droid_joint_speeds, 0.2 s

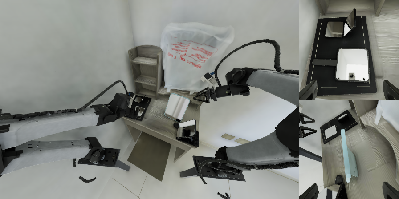R joints -12 86 70 -64 -54 -52, 307 -236 213, 27 77 -57, 77 -53 -36, 92. L joints -37 64 29 -9 -17 -14, 275 166 107, 72 -17 -67, -26 -96 -3, 92. Camera -75 4 564, 69 8 -72, 8 -100 -3

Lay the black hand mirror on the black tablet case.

[0.00, 0.00, 0.00, 0.00, 0.00, 0.01, 0.00, 0.02, -0.01, -0.02, 0.01, 0.04, 0.02, 0.00]
